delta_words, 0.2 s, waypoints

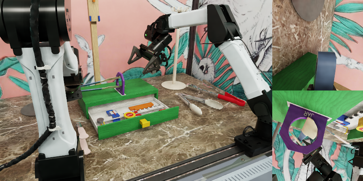R 6 229 814, -68 60 -42, 64 22 -73, 93. L -260 295 705, -37 52 77, -29 -85 43, 19. Camera 410, 0 38 92, 100 0 0

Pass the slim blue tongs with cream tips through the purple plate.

R right 0 open 1 L right 8 down 2 away 4 tipaway 0 close 19
